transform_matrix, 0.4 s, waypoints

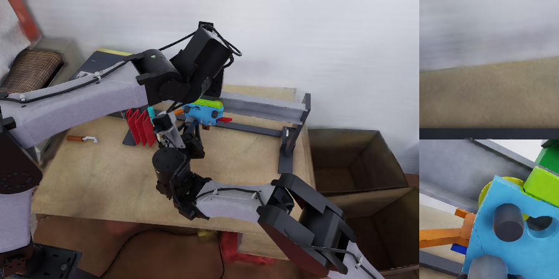R 365 83 141, 100 -5 -1, -4 -91 41, 28. L 444 53 249, 84 -4 -53, -5 -100 -1, 24. Camera -49 -39 673, 57 10 -81, 17 -99 0
right matrix: 0.023 -0.039 0.999 0.365 0.414 -0.909 -0.045 0.083 0.910 0.415 -0.005 0.141; gripper: 0.028
left matrix: 0.533 -0.049 0.845 0.444 -0.032 -0.999 -0.038 0.053 0.846 -0.007 -0.534 0.249; gripper: 0.024

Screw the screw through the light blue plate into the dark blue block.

right matrix: -0.018 -0.041 0.999 0.375 -0.391 -0.919 -0.045 0.083 0.920 -0.391 0.001 0.140; gripper: 0.024
left matrix: 0.539 -0.050 0.841 0.442 -0.041 -0.999 -0.033 0.051 0.841 -0.016 -0.541 0.249; gripper: 0.010
